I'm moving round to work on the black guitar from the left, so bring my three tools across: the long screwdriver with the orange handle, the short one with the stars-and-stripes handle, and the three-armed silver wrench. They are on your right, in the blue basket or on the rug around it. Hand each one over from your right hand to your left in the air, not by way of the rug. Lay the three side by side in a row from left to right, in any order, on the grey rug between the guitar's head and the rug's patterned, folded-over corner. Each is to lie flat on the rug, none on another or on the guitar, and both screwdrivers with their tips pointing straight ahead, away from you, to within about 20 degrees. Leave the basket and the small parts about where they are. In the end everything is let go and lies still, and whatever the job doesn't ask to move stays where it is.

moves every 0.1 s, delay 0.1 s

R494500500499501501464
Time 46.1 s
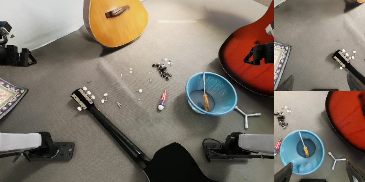C560 R613607342497589546600503500092 L389608342499590544600500504092

R488500500497501501464
R473502500494504503484
R462501502492506504500
R449502503491510505500
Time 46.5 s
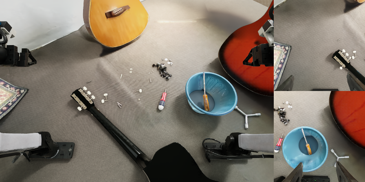C560 R607610341495592539600505501057 L389608342499590544600500504092

R442505503489513506500
R439514503488516505500
R439521504488519505500
R441530503488519503500
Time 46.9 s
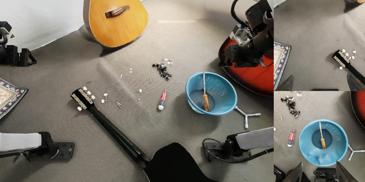C560 R586615341493597524600508497057 L389608342499590544600500504092

R443536503489519502500
R446544503490518501500
R449552501489517499500
R452557500489515498500
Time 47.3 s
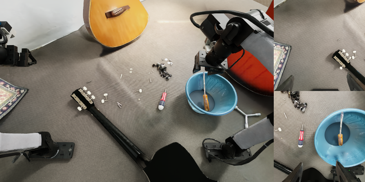C560 R565628342494599512598508484057 L389608342499590544600500504092

R453560500490514498500
R456561499492512498500
R459561497492510499500
R466554495494508499500
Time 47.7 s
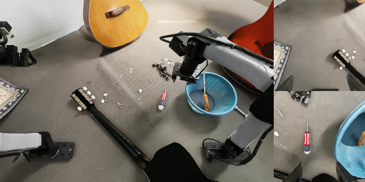C560 R550648343498600503596503474057 L389608342499590544600500504092

R472548495495506500500
R480534496497505500500
R486525496497504500500
R492513497498503500500
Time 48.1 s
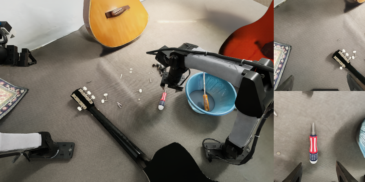C560 R541663342499600499595500469057 L389608342499590544600500504092

R494507497
R496505497
R496504497
R496504498
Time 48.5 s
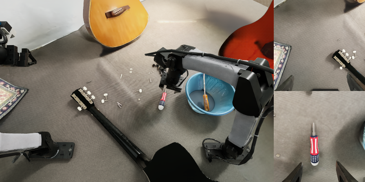C560 R541665342500600499594500467057 L389608342499590544600500504092

R496504498
R496504498
R498503498
R499502499
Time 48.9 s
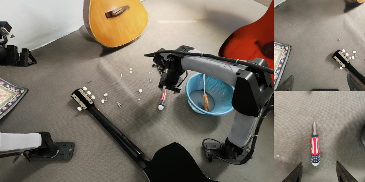C560 R540665341499600498594500467057 L389608342499590544600500504092

hold
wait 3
R498504502
R497509503
R495520503
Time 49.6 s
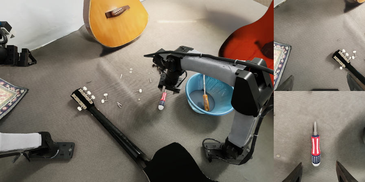C560 R539666342499600498594500467057 L389608342499590544600500504092

R494528503
R496533501
R499534499
R501526498
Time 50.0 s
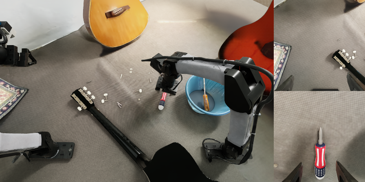C560 R537676343498600499594501467057 L389608342499590544600500504092

R502519498
R501511499
R501507499
R501503499
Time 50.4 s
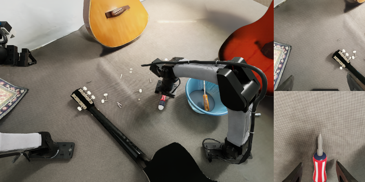C560 R537682343499600498594500467057 L389608342499590544600500504092

hold
hold
hold
R500501500500500500460
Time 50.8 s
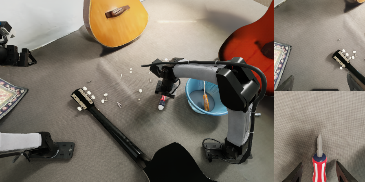C560 R537683343499600498594500467057 L389608342499590544600500504092

R500501500500500500460
R500501500500500500466
R500500500500500500477
R500500500500500500478
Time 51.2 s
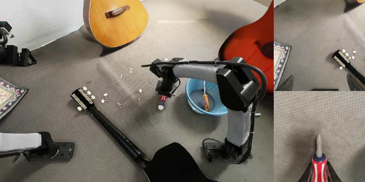C560 R537683343499600498594500467023 L389608342499590544600500504092

R500500500500500500478
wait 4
R500494499 L505501499499501498492
R500488500 L510503499499501495492
R496475500501499503490 L523506497497503489500
R490462502502499507490 L536509496495504484500
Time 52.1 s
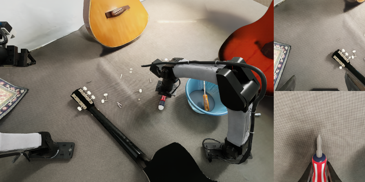C560 R538683342500600497594499467023 L390608342500590543600498503084

R476447506505498516490 L551513494492505477500
R465433510508497525490 L561515493491506472500
R454426510511495533490 L567517492489506468500
R447428509511493539490 L570515491489506465500
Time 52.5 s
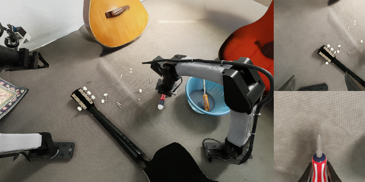C560 R534675342490599497594508467023 L404613339521591535598479497084

R445433505510492541490 L572512492490506464500
R450441496507490539490 L573510490489506464500
R453445491505490538490 L573508486488506464500
R453444490505490539490 L572506484487506464500
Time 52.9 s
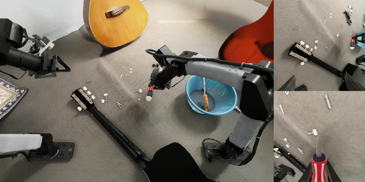C560 R516661346451587508583549475023 L425621339552583523585448494084

R453441489505490539490 L571504482486506464500
R454439487504490539490 L570502480485506464500
R456440486503490538490 L568501478484506464500
R459441485502490537490 L565501476482507466500
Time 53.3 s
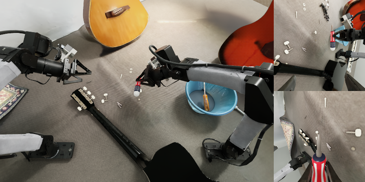C560 R502651348423563510561578487023 L445627338575565514566426491084

R465448485501491532490 L561500475480507470500
R471459486499492526490 L558501476479506474500
R480478489496493517490 L554502479479505480500
R487491492495495510490 L549508482477503486500
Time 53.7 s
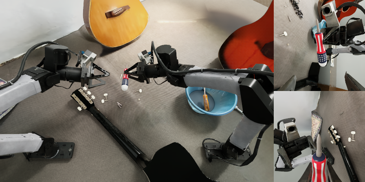C560 R486633346403523507523597500023 L470628335595532505532406486084

R494495494496496505490 L541511488479501492500
R497493495498497503490 L535511493482499495500
R499491496499498502490 L525509499487498498500
R499491498 L517508501490498499500
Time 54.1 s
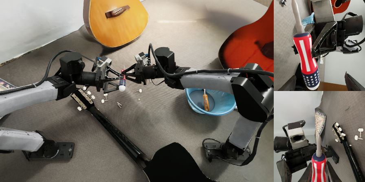C560 R484634345402519504519598495023 L483629331598520497520402496084

R499491498 L509505502493498500500
R499491498 L505502501496498500500
R499491498 L503501500
R499492499 L502500500
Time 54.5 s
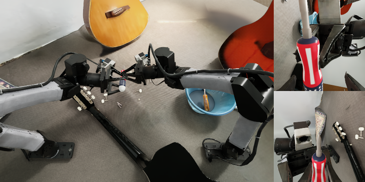C560 R484633345402519503519598494023 L487631331598520497520402504084

R499492500
R500492500
R500492501
R500492501
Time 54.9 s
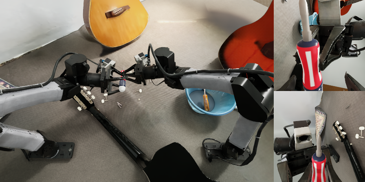C560 R484633344402519502519598494023 L487631331598520498520402504084

R500492501
R500492501
R500492501
R500493501
R500493501
R500494501
R500495500
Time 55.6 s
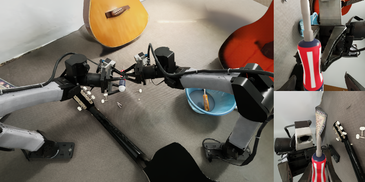C560 R484633345402518502518598495023 L487631331598519498520402505084

R500496500
R501496500
R501497500
R500497500
R500498500
hold
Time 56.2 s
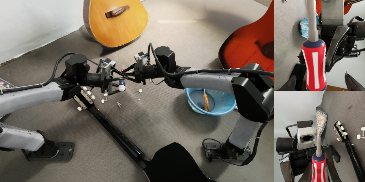C560 R484632345402518502518598495023 L487631331598520498520402505084

hold
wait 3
L500500500500500500460
L500500500500500500460
L500500500500500500460
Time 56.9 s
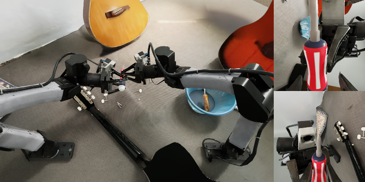C560 R484632345402518502517598495023 L487631331598520498520402505054

L500500500500500500460
L500500500500500500467
R500502500 L501498500501500500475
R500502500 L501498500501500500475
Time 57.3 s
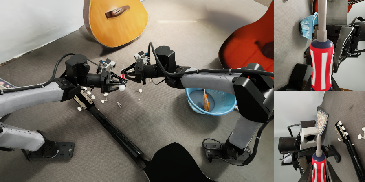C560 R484631345401517502517598496023 L487632331598520498520402505025

R500502501 L501498500501500500475
R500502500 L501498500
R500502500 L501498500
R500502501 L501498500
R500502500 L501498500
R500502501 L501498500
R500502500 L500497500
R500502500 L500497500
R500502500 L501497500
R500502500 L501497500
L500497500
L500497500
L500497500
L500498500
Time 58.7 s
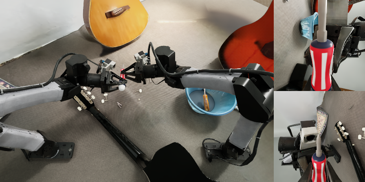C560 R484631345401517502517598496023 L487632331598520498520402505025

L500498500
L500498500
L500498500
L500498500
L500498500
L500498500
L500498500
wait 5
R500501500500500500528
R500501500500500500528
R500501500500500500521
L499499503
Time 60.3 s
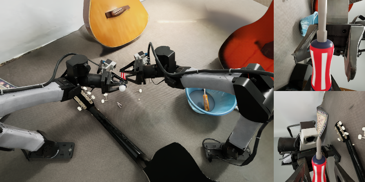C560 R484631344401517502517598496050 L488632331598520497521402505025

L498499503
L498499503
R503501501 L493499502
R505501501 L487498501
R512500500 L470499501500500503490
R519499500500500498500 L456503499499501505490
R530498498501500496500 L440506498501503509490
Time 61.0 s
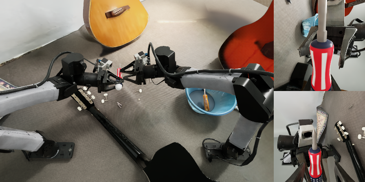C560 R484632344402518502518598495050 L482631332597523500523403507025

R539494498504500494500 L431508497503505512490
R548492497507500491500 L427508499509507515490
R553493495509499489500 L428504504517510515490
R556495495511498486500 L428509509521512516490
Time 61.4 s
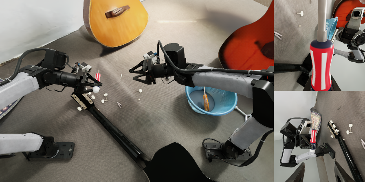C560 R497631344404529504528596493050 L456635330590544497544413525025

R557497495513498484500 L427519513520512519490
R557499496515497483500 L423527513518512522490
R556497499517497482500 L420530510514511525490
R555497503519498481500 L418532508510510527490
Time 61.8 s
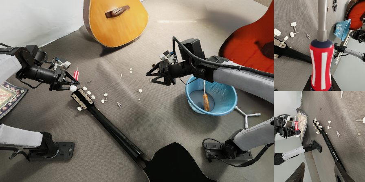C560 R517634340413549504549587494050 L430637333579562498562422513025

R554494506521498481500 L417533505505509528490
R555496507521498480500 L416533502501508528490
R556499508520498479500 L415533499498507528490
R556504508518498478500 L415532497496506528490
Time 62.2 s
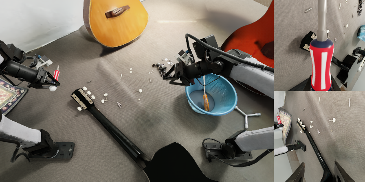C560 R535635339427568509568573503050 L403644337557582503582443504025

R557507507517498477500 L415532496494505527490
R557510506516498477500 L415532496494504527490
R558512505515499476500 L415533496494503526490
R559519502513499475500 L424538494493502524490
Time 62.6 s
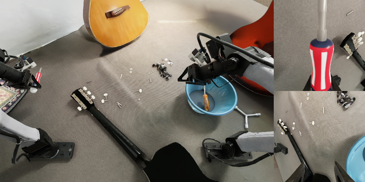C560 R553637339444581519583555511050 L375651339530595503595470503025

R561527498510499474500 L431544493492502522490
R561530496508500474500 L449553490491501516490
R561530495507500474500 L464562484490501511490
R556528495506500476500 L484565479488500504490
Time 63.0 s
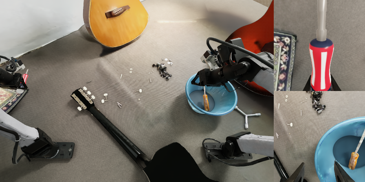C560 R570643340464589529593532515050 L352660342502600507600498502025

R551526496505500478500 L495563479488500500490
R542521497505499481500 L502552481490499498490
R537518497504499484500 L506543481491499496490
R528514497502499488500 L508532481492499495490
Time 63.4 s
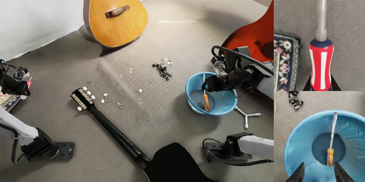C560 R584649339482592535598513516050 L347674342496600503600504501025

R521512497501500491500 L508527483493499495490
R513510497500500494500 L507523484493498495490
R509508497500500496500 L508522484493498495490
R507506497 L508521484493498495490
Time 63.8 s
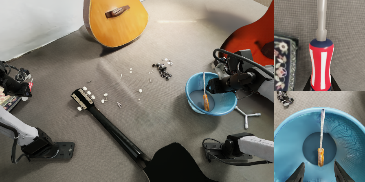C560 R589651339489592537598505517050 L347676341496600503600504500025

R506506497 L508520484493498495490
R506506497 L508520484493498495490
R505507497 L508520484493498495490
R504505497 L507516486494498496490
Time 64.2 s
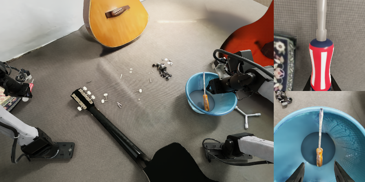C560 R590651338490592537598503517050 L348678340498600501600502501025

R502503498 L504509492497499498490
L502503496
hold
hold
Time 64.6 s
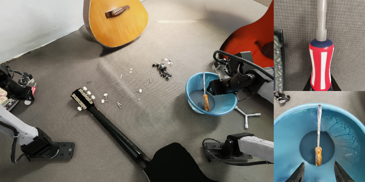C560 R591652338491592537598503517050 L349682337500600497600500501025

hold
hold
R500505501 L500499501500499500517
R500510501 L500499501500500500517
R499523499 L499497501500500500514
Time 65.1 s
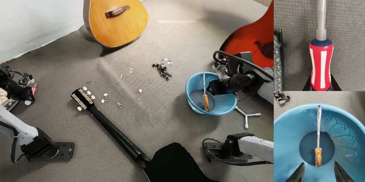C560 R591653338491592538598503517050 L349682337500600497600500502034

R499534499 L499494501
R498541497497501500500 L499480501
R498544496496501500500 L498466502
R498541496495502500500 L494449507503500503500
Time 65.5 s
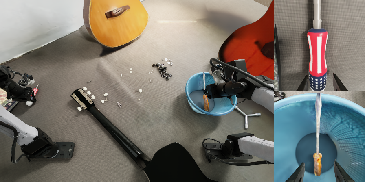C560 R591663339491591540599503517050 L351681335503600493600497502041

R499535495495502500500 L491436512506500505500
R499523496496502500500 L490441513507500506500
R498516496497501500500 L491454512507500505500
R498509497497501500500 L495472508505500503500
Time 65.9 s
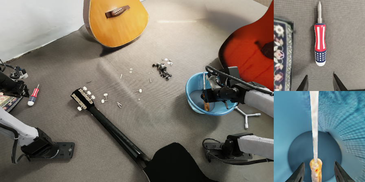C560 R591672339492592539599502516050 L350666336502600494600498502041

R498507497497501500500 L496482506504500503500
R497506498497501501500 L496484505504500503500
R497506498497501501500 L496485505503500503500
R497506498497501501500 L496485505504500503500
R497506498497501501500 L496485506504500503500
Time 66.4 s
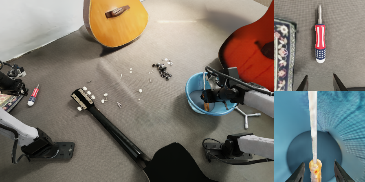C560 R591673338492592539599502516050 L350664336502600494600498502041

R497504498 L497487505503501503500
R497502499 L498491503
R498500499 L500496501
hold
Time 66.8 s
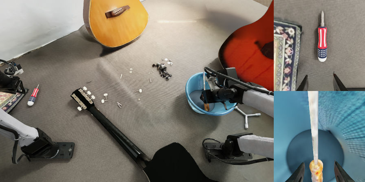C560 R591674338492593537599503515050 L349660338500600497600500502041

hold
hold
R500500500500500500460
R500500500500500500460
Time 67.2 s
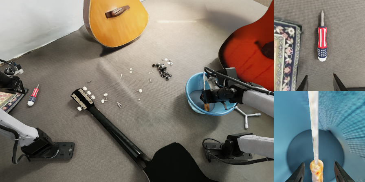C560 R591674338492593537599503515039 L349660338500600497600500502041

R500500500500500500472
R500500500500500500479
R500500500500500500479
R500500500500500500479
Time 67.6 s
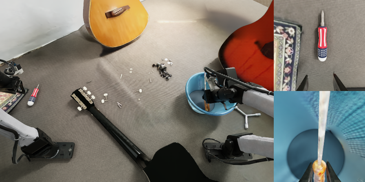C560 R591674338491593537599503515022 L349660338500600497600500502041

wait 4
R500493500 L506499500500500498540
R500487500 L512497499500500496540
R500468502 L526493499501499492521
R499449506503500500490 L540489501502500488500
